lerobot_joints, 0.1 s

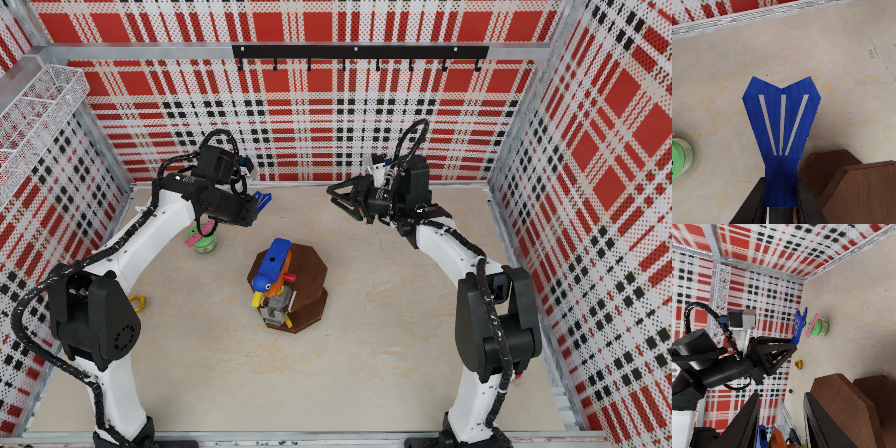R joints 12 105 81 4 -54 60, 460 -68 268, 38 90 -20, 14 -28 -95, 32. L joints -19 112 105 -49 6 -4, 471 128 191, 49 -28 -82, -32 -94 13, 19. Camera -124 -61 876, 64 -1 -77, -1 -100 1
{"right_j1.pos": 12.3, "right_j2.pos": 105.0, "right_j3.pos": 80.6, "right_j4.pos": 4.4, "right_j5.pos": -53.5, "right_j6.pos": 60.2, "right_grip.pos": 35, "left_j1.pos": -18.8, "left_j2.pos": 111.9, "left_j3.pos": 104.6, "left_j4.pos": -48.9, "left_j5.pos": 5.9, "left_j6.pos": -3.6, "left_grip.pos": 21}

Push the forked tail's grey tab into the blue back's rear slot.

{"right_j1.pos": 14.1, "right_j2.pos": 107.8, "right_j3.pos": 83.2, "right_j4.pos": 3.4, "right_j5.pos": -52.2, "right_j6.pos": 62.3, "right_grip.pos": 36, "left_j1.pos": -24.7, "left_j2.pos": 115.1, "left_j3.pos": 115.6, "left_j4.pos": -53.2, "left_j5.pos": 12.3, "left_j6.pos": -3.1, "left_grip.pos": 0}
